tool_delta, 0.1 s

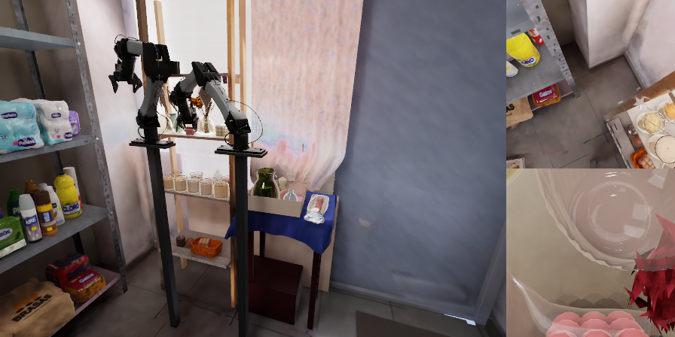R -366 229 1459, 9 89 45, 99 -1 -16, 64. L -658 11 1339, -44 80 42, 69 0 72, 92. Camera 260, 0 31 95, 100 0 0

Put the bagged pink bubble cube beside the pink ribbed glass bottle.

R503501495500501500501 L500500500500500500500
